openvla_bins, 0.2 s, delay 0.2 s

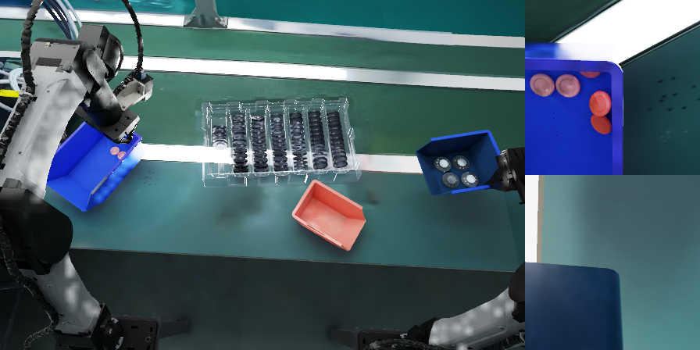R 461 21 705, -19 26 94, 17 96 -23, 2. L -299 -87 734, -9 33 94, 83 55 -11, 38. Camera 803, 0 -38 -93

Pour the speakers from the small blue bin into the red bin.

102 123 127 128 118 101 0 128 128 128 128 128 128 107
